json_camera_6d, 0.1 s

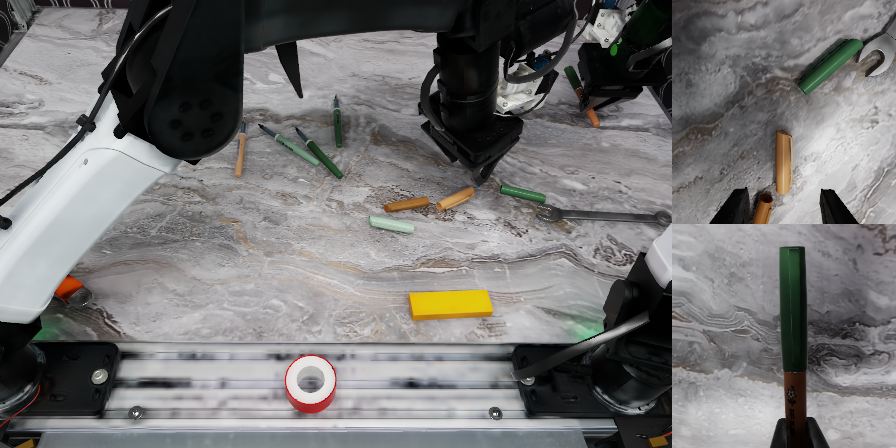R 375 -178 729, -4 38 92, 100 1 4, 10. L 162 -75 609, 22 52 83, 53 65 -54, 43. Camera 489, 3 -64 -77
{"right": {"position": [0.375, -0.178, 0.729], "rotation": [-0.008, -0.923, 0.384, 0.999, 0.007, 0.037], "gripper": 0.010}, "left": {"position": [0.162, -0.075, 0.609], "rotation": [0.819, -0.559, 0.134, 0.532, 0.649, -0.544], "gripper": 0.043}}

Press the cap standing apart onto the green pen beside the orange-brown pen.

{"right": {"position": [0.377, -0.164, 0.730], "rotation": [-0.004, -0.903, 0.429, 1.000, 0.006, 0.022], "gripper": 0.000}, "left": {"position": [0.156, -0.063, 0.619], "rotation": [0.837, -0.525, 0.153, 0.517, 0.667, -0.536], "gripper": 0.044}}
